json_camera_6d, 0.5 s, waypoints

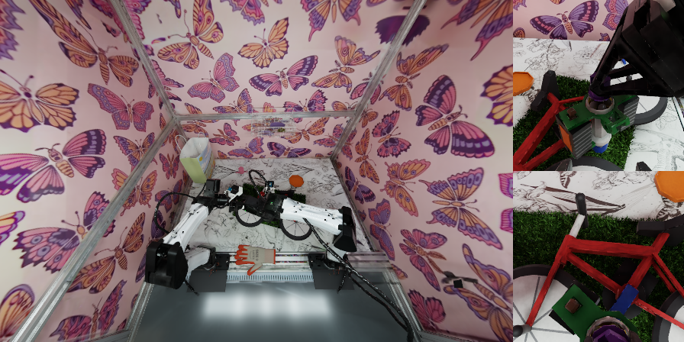R 65 155 734, 12 -6 99, 99 8 -12, 20. L -46 151 719, 97 9 21, 7 76 -64, 38. Camera 883, -2 -64 -77
{"right": {"position": [0.065, 0.155, 0.734], "rotation": [0.072, -0.995, -0.068, 0.990, 0.079, -0.117], "gripper": 0.020}, "left": {"position": [-0.046, 0.151, 0.719], "rotation": [0.221, -0.638, -0.737, 0.071, 0.765, -0.640], "gripper": 0.038}}

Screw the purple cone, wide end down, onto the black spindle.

{"right": {"position": [0.056, 0.154, 0.733], "rotation": [-0.209, -0.975, -0.070, 0.966, -0.217, 0.143], "gripper": 0.000}, "left": {"position": [-0.046, 0.151, 0.719], "rotation": [0.221, -0.637, -0.738, 0.071, 0.766, -0.639], "gripper": 0.039}}
